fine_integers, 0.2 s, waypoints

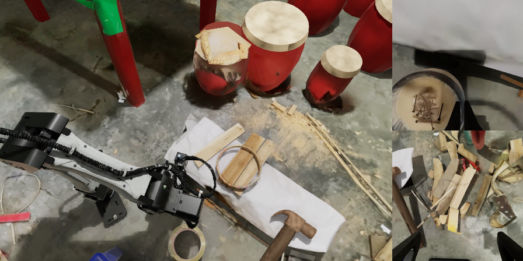R 274 -352 312, 48 2 -87, 2 -100 -1, 94. L 190 190 42, 28 23 -93, 64 -77 0, 5. Camera 154 5 797, 23 38 -89, 85 -52 -1
27434,-35234,31227,-30301,-218,-7825,9400,18964,19044,4202,-27905,-10158,-5232,519

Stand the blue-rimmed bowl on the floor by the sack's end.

27423,-35226,31241,-30296,-217,-7829,9400,18994,18963,3914,-27983,-10114,-5123,0
